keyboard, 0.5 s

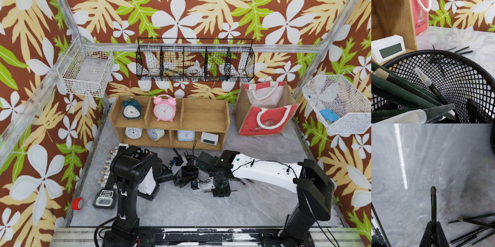R 143 805 297, 2 100 0, -4 0 100, 5. L 30 825 406, 92 19 34, 35 -1 -94, 83. Camera 872, 1 77 64, 100 -1 0

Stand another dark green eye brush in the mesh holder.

R> x5 L> x6
